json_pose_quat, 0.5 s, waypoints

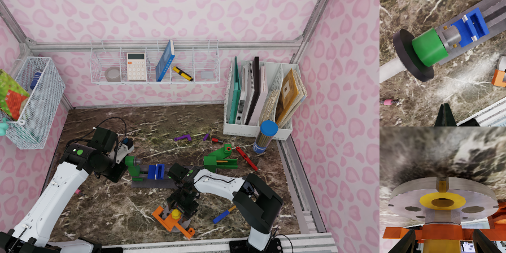R 135 -6 47, -38 39 -84, -70 -71 -1, 69. L 260 194 208, 22 -15 -96, -56 -83 -1, 0. Camera -88 -45 979, 57 -3 -82, -5 -100 0
{"right": {"position": [0.135, -0.006, 0.047], "rotation": [0.113, -0.888, 0.361, 0.260], "gripper": 0.069}, "left": {"position": [0.260, 0.194, 0.208], "rotation": [0.037, 0.947, -0.293, 0.130], "gripper": 0.000}}

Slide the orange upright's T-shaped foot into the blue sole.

{"right": {"position": [0.131, -0.002, 0.040], "rotation": [0.111, -0.888, 0.356, 0.267], "gripper": 0.070}}
